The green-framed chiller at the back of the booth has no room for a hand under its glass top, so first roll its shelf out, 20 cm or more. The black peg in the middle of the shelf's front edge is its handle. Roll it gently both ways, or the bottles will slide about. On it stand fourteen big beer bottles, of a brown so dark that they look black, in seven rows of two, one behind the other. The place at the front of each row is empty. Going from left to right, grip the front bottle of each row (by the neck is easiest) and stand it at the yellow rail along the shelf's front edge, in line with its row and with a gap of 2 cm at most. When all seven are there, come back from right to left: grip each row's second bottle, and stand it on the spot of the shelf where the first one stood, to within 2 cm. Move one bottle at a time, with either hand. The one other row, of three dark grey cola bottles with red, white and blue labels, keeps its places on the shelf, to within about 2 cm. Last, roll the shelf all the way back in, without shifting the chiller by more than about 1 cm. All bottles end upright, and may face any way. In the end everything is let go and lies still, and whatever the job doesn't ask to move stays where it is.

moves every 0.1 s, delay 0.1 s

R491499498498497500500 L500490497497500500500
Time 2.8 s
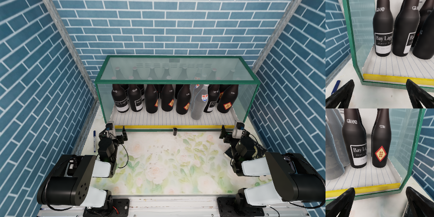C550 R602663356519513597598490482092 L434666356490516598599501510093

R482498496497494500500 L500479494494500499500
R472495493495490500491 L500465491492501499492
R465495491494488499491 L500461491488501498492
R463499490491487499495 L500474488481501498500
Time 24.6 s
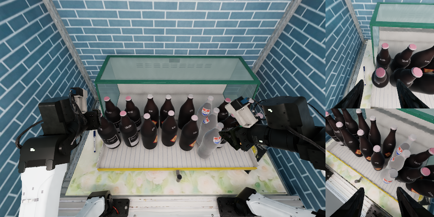C550 R557603314462571559584499555059 L430606335492553584600500509059

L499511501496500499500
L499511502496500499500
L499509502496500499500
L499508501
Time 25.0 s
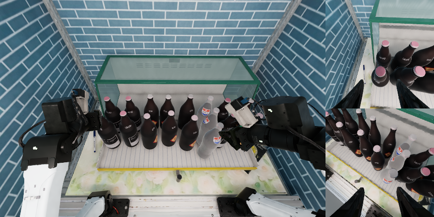C550 R557603314462571559584499555059 L430609335492556583600500509059

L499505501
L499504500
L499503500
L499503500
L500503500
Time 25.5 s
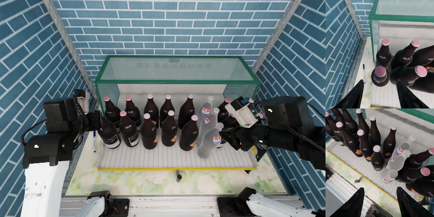C550 R557603314462571559584499555059 L430609335492557582600500509059

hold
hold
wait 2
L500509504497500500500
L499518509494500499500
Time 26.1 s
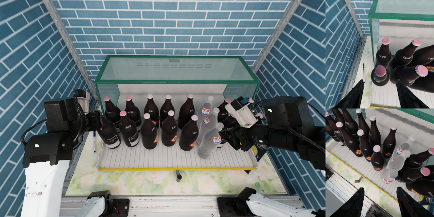C550 R557603314462571559584499555059 L430610335493558581600500509059

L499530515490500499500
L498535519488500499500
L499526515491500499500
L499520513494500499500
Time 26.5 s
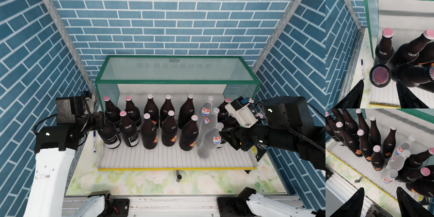C550 R557603314462571559584499555059 L429622341494570572600500509059

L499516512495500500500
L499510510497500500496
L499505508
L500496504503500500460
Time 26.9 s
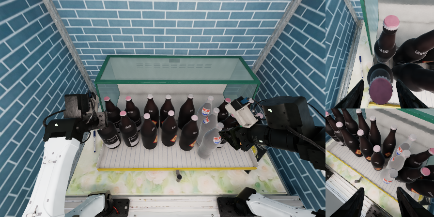C550 R557603314462571559584499555059 L429627343494574567600500509056

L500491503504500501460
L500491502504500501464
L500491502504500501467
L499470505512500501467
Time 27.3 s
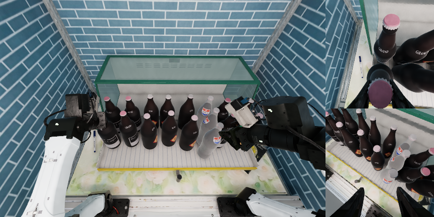C550 R557603314462571559584499555059 L429627343494574567600500509035

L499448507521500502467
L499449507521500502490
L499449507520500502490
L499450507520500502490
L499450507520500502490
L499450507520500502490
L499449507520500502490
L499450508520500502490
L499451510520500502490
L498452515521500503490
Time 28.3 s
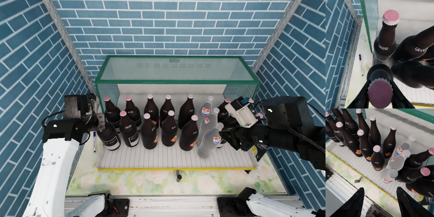C550 R557603314462571559584499555059 L430627339495576565600500509035

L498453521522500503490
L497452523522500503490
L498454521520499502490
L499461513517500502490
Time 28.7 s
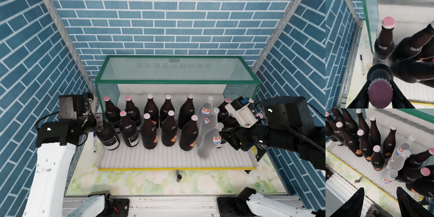C550 R557603314462571559584499555059 L430620338494572570600499509035

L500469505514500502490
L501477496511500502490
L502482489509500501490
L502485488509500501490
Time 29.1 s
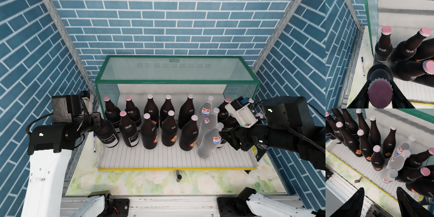C550 R557603314462571559584499555059 L430616333494569572600499509035

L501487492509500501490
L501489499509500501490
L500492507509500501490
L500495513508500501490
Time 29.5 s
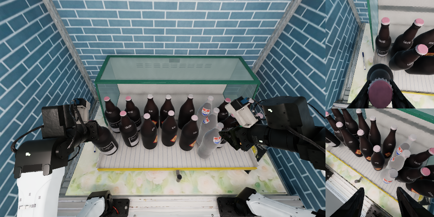C550 R557603314462571559584499555059 L431614323494569572600499509035

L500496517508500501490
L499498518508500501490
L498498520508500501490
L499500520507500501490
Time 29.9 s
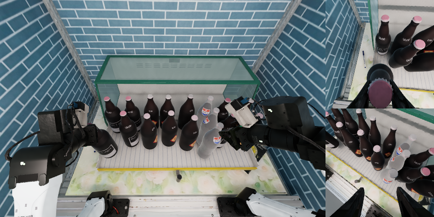C550 R557603314462571559584499555059 L431614320494568573600499509035

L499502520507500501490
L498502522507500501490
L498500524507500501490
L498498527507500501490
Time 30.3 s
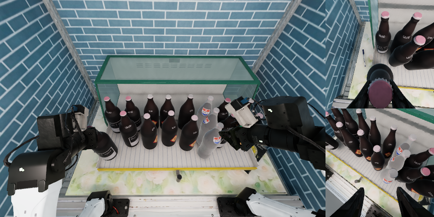C550 R557603314462571559584499555059 L432615318494569572600499509035

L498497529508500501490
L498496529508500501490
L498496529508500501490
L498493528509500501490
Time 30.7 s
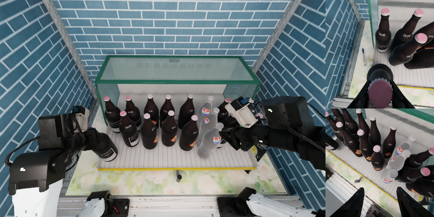C550 R557603314462571559584499555059 L432618318494571571600499508035

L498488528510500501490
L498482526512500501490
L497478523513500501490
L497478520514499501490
